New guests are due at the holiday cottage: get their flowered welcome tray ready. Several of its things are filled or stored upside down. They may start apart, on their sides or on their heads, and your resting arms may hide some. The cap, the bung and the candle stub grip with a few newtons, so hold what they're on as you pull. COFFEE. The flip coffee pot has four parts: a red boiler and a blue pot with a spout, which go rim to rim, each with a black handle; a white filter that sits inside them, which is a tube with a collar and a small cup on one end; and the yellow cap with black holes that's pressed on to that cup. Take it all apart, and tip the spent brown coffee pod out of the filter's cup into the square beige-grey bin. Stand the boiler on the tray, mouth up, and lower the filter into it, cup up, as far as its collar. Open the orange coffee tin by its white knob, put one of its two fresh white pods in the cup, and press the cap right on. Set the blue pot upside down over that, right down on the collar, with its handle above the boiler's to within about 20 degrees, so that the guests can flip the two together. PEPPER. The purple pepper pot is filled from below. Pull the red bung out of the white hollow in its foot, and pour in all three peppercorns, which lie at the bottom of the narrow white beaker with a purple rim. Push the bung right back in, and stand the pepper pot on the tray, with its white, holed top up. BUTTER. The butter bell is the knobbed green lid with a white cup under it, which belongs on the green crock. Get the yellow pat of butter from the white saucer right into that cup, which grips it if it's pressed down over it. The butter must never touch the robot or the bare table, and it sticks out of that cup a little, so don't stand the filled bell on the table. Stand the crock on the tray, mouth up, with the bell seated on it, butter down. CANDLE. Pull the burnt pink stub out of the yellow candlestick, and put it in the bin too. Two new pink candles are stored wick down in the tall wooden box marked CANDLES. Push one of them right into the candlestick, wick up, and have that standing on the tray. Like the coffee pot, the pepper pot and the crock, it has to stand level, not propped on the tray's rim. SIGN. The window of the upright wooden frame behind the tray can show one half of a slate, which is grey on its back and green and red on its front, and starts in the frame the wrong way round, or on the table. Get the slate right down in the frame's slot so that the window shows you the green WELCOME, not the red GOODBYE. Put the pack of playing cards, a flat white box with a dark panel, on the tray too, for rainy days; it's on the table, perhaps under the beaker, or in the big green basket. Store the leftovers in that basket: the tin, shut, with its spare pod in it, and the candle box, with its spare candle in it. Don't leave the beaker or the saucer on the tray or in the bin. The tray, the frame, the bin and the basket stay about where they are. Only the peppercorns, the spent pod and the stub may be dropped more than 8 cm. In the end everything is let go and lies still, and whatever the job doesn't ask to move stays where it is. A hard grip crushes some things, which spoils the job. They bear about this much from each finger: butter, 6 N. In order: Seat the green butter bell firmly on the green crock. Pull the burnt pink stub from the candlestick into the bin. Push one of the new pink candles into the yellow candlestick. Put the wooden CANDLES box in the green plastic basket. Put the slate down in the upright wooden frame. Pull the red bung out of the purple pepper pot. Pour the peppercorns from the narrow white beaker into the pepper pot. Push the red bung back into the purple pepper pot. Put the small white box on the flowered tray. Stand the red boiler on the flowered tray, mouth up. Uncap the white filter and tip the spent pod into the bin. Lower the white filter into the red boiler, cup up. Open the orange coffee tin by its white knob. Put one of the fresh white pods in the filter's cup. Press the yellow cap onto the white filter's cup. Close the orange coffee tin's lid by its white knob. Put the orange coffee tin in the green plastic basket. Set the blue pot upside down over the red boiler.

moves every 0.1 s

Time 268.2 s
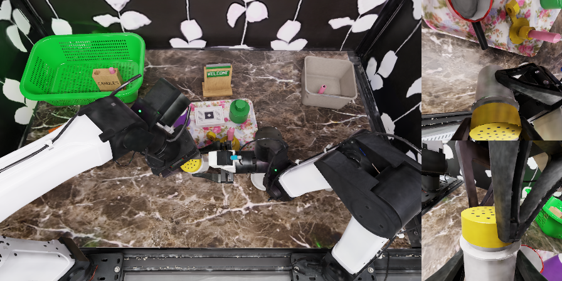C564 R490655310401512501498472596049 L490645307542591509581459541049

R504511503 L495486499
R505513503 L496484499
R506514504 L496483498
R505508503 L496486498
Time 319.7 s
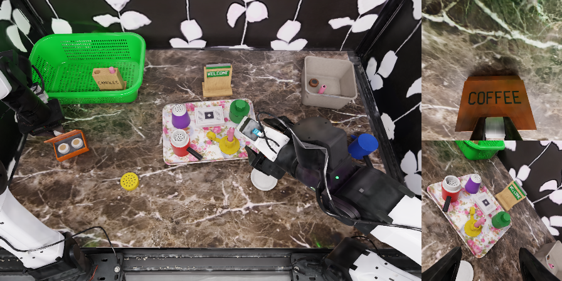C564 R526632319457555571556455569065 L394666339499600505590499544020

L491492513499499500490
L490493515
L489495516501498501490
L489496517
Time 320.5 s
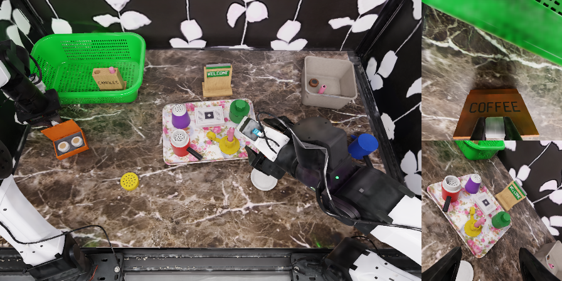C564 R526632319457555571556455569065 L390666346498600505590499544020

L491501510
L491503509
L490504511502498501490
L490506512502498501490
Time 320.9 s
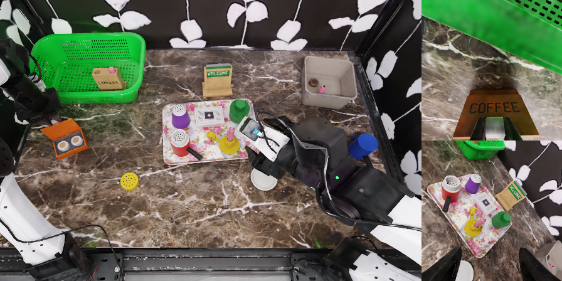C564 R526632319457555571556455569065 L390666347499600504590499543020

L490506511502498501490
L491506511
L492506509
L492506509
L492506509
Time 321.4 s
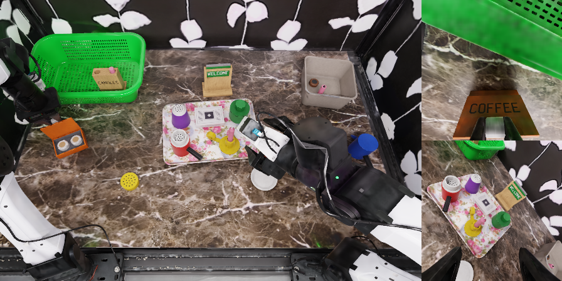C564 R526632319457555571556455569065 L389666348498600505590499544020

L492506509
L493506508
L495506506
L496506505
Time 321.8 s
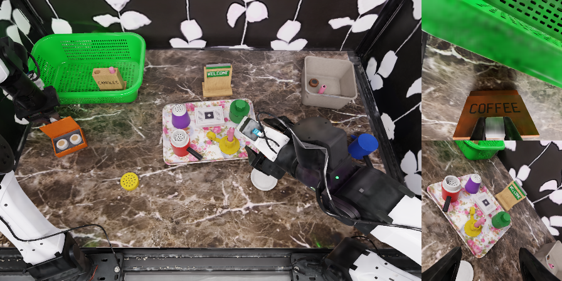C564 R526632319457555571556455569065 L389666349498600505590499544020

L496506504
L496506504
L496506504
L496506504
L496506504
L496506504
L496506504
L496506504
L496506504
L498504501500500500518
L500502498499500500518
L501501497499500500513
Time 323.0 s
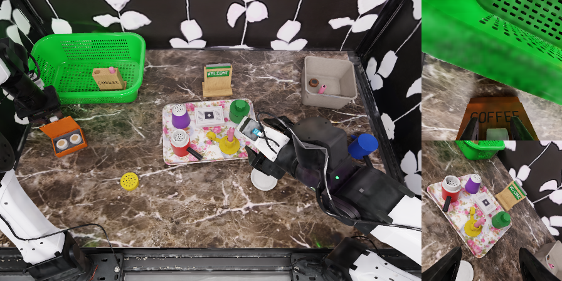C564 R526632319457555571556455569065 L387668350498600507590499545036

L504496493
L504489491
L505485490
L505475490497500499500
L505466490
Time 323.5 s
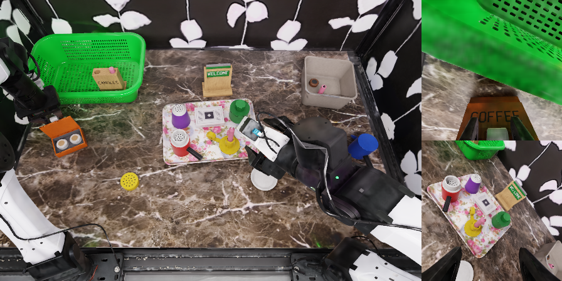C564 R526632319457555571556455569065 L387666351498600507590499545036

L506457491
L509455488
L510465486497501499500
L510475485496501499500
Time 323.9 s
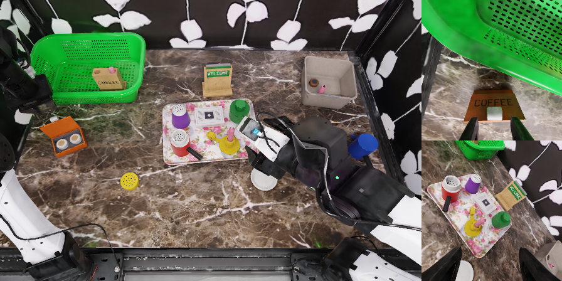C564 R526632319457555571556455569065 L387658352497600508590499545036

L510483484496501499500
L509483487
L507483489
L507483490
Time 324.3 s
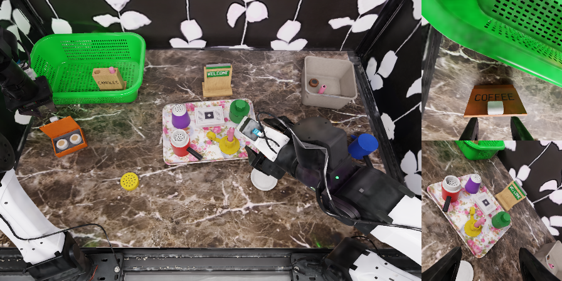C564 R526632319457555571556455569065 L388658350499600505590499545036

L505484492
L503485495
L502489498
L502496499
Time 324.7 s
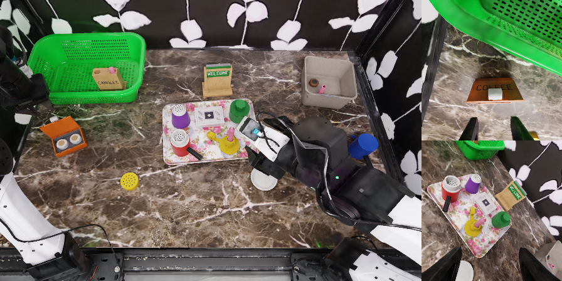C564 R526632319457555571556455569065 L388653348498600505590499544036

hold
L500503500
L500503500
L500503500
L500503500
L500503500
L500503500
L500503500
L500503500
L500503500
L500502500
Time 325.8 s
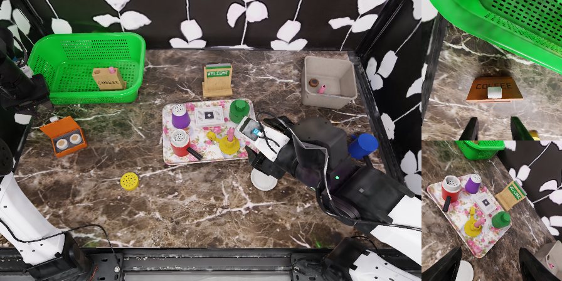C564 R526632319457555571556455569065 L389654348498600505590499544036

hold
hold
L502501495499503499500
L505500491499506499500
L508498484499512499500
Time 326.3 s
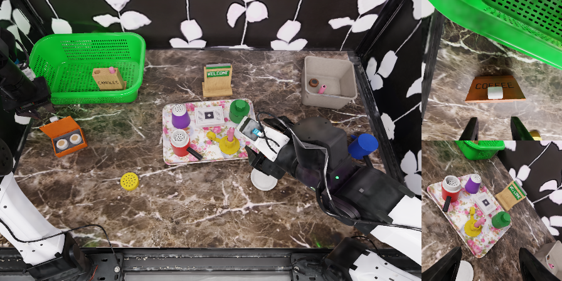C564 R526632319457555571556455569065 L389656346499600503591500542036

L510493480501517500500
L512489480503522500500
L513489481503525500500
L512492484503528500500
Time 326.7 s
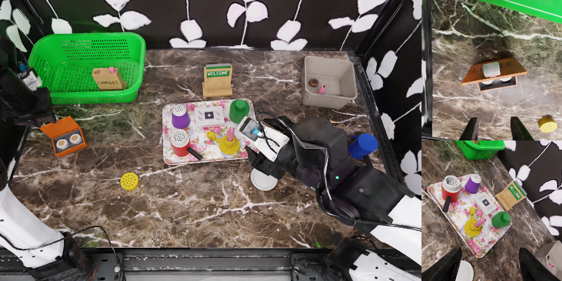C564 R526632319457555571556455569065 L393654338499600502597500525036

L511496486502529500500
L510499488501529500500
L510499490501529500500
L509500492501530500500
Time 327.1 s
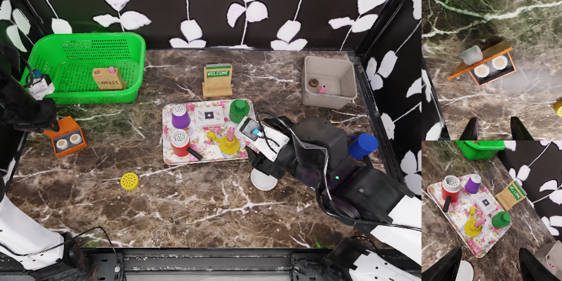C564 R526632319457555571556455569065 L395655333500600501600500499036

L509500493502530499500
L508501495502530499500
L508501496502530499500
L508501498502530499500
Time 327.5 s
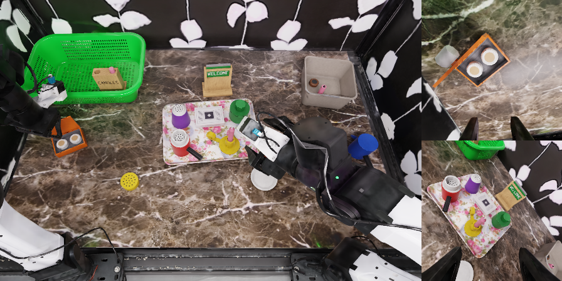C564 R526632319457555571556455569065 L397657331500600500596500472036

L508502498502529499500
L508502499502529499500
L508502499502529499500
L507502501501530499500
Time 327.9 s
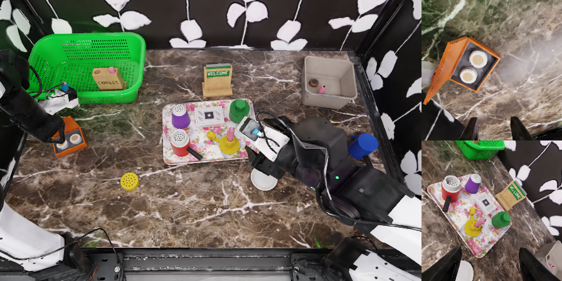C564 R526632319457555571556455569065 L399659330500600499585500448036

L507502502501530499500
L505503504501530499500
L505505505501530499500
L503508508500529499500
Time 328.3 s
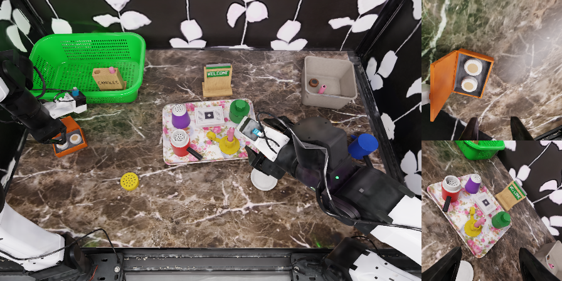C564 R526632319457555571556455569065 L400659331500600501568500427036

L503511510499529499500
L501519516498525498500
L498525522498522498500
L497527521500515499500
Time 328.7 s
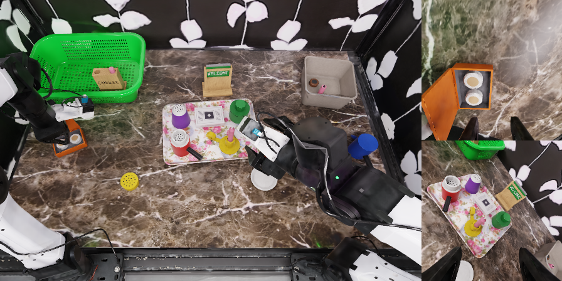C564 R526632319457555571556455569065 L400665334500600497550498414036

L498527518502510499500
L499522512502506499500
L501523506500504499500
L500518504
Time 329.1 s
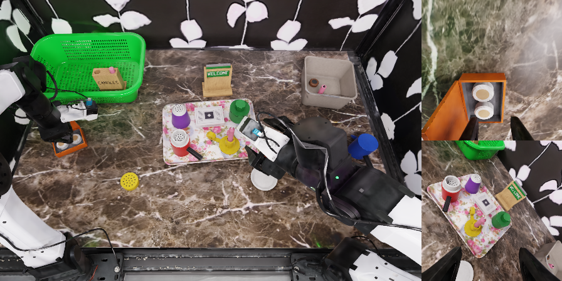C564 R526632319457555571556455569065 L399671338500600500546500411036

L498512505499501498500
L497507507
L496505509
L497503511
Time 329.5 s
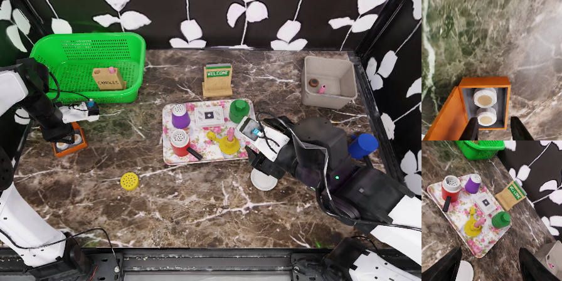C564 R526632319457555571556455569065 L399673339500600499545500411036

L496502512
L496502510
L496503509
L496503506498501498500
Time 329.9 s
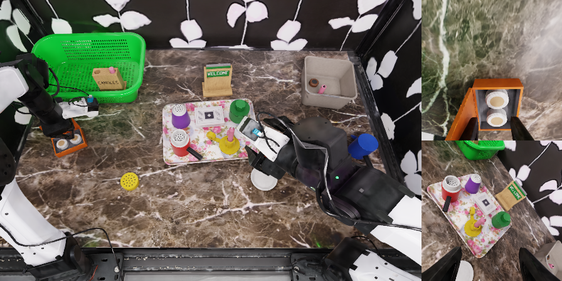C564 R526632319457555571556455569065 L398673343499600501545501411036

L497503505498501498500
L497502503498501498500
L497502502498500498500
L497502501498500498500
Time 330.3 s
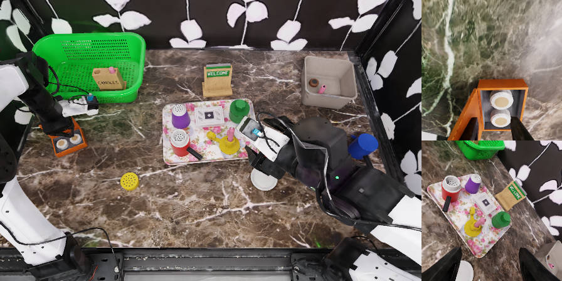C564 R526632319457555571556455569065 L397673344499600501544501410036

L497503500498500498500
L500503498498500498500
L503503496498501498500
L503503495498501498500
L504504493497501498500
L504503492498501498500
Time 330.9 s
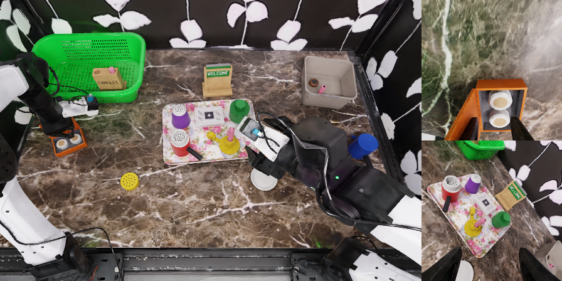C564 R526632319457555571556455569065 L398673343499600500544500410036

L504502493
L504500494
L503497498
L502495500
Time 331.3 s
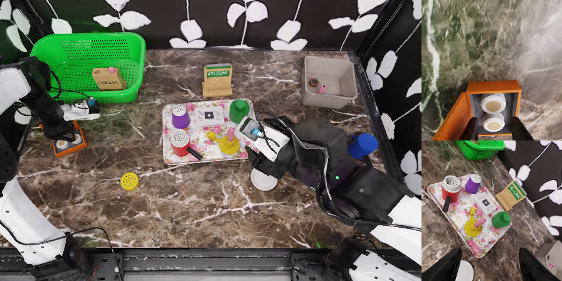C564 R526632319457555571556455569065 L398675341500600498544498410036

L501495501
L501495500
L501495501
L502495500
L502497500
L502498500
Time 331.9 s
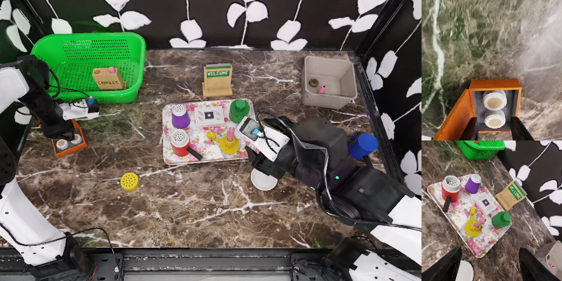C564 R526632319457555571556455569065 L398674342500600499544500410036

L502500499
L502500499
hold
hold
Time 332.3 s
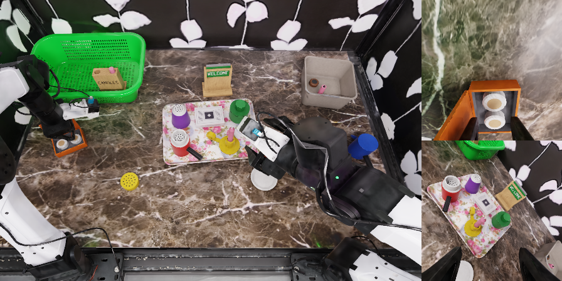C564 R526632319457555571556455569065 L398674342501600500544499410036

hold
hold
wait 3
L498505500
L497510499
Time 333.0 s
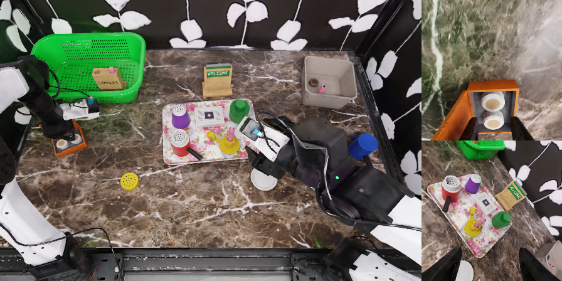C564 R526632319457555571556455569065 L399674341501600499543499410036

L497512499
L497513500
L496511502
L496510503
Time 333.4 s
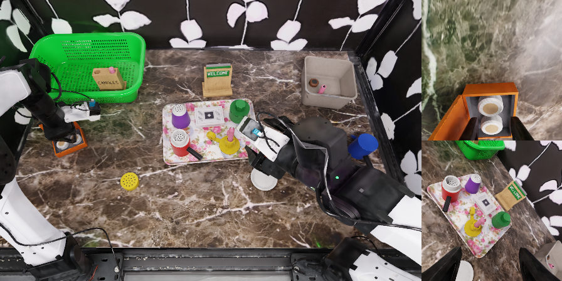C564 R526632319457555571556455569065 L399676341501600499543499410036

L496511502
L496512501
L496513501
L497513501
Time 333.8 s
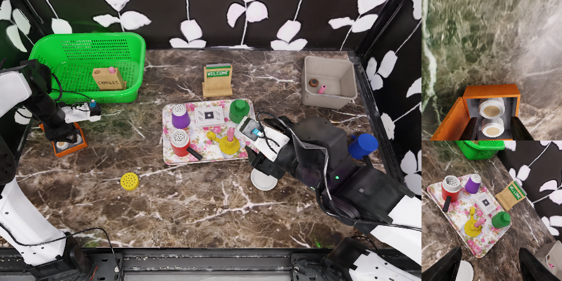C564 R526632319457555571556455569065 L399676341501600500543500410036

L497513501
L497514500
L497515500
L497516500
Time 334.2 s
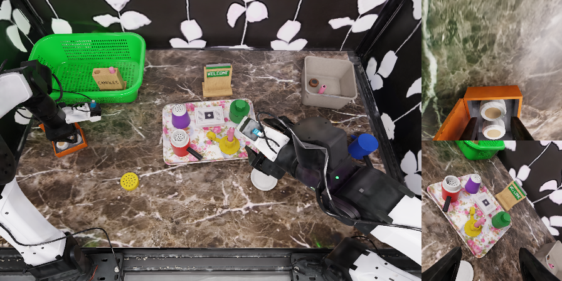C564 R526632319457555571556455569065 L399677341500600501543500410036

L497516499
L497517499
L497516499
L497515500
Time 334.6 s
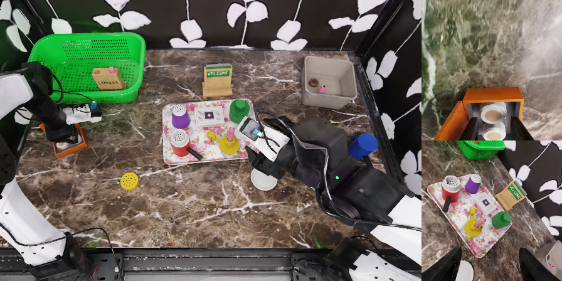C564 R526632319457555571556455569065 L399678341500600501543501410036

L497514499
L497514499
L497514499
L497514498
